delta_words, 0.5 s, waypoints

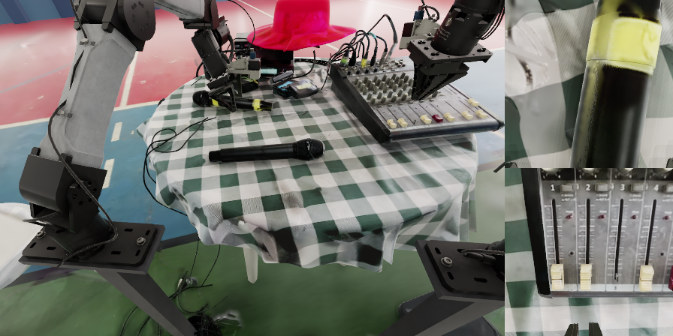R 309 211 419, -2 98 19, 99 0 10, 8. L -66 317 634, 37 92 -10, -15 -4 -99, 83. Camera 338, -3 68 73, 100 5 0

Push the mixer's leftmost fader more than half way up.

R right 0 tipaway 0 close 1 L right 5 down 2 away 6 tipaway 2 cw 1 tipright 2 close 1
